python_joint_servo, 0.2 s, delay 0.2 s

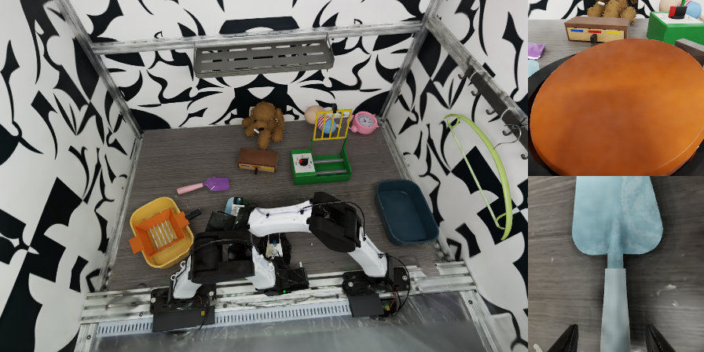R joints 72 126 92 -37 17 74, 194 147 35, 37 20 -91, -4 -97 -23, 50. L joints -91 117 44 -1 -75 -74, 168 8 37, 96 -5 -26, -5 -100 0, 62. Camera -181 50 940, 56 -3 -83, -8 -100 -2
right.servo_j([1.262, 2.191, 1.601, -0.643, 0.304, 1.297])
right.gripper.move(0.050)
left.servo_j([-1.597, 2.038, 0.759, -0.015, -1.302, -1.286])
left.gripper.move(0.062)

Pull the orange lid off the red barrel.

right.servo_j([1.090, 1.956, 1.593, -0.672, 0.168, 0.890])
right.gripper.move(0.060)
left.gripper.move(0.021)
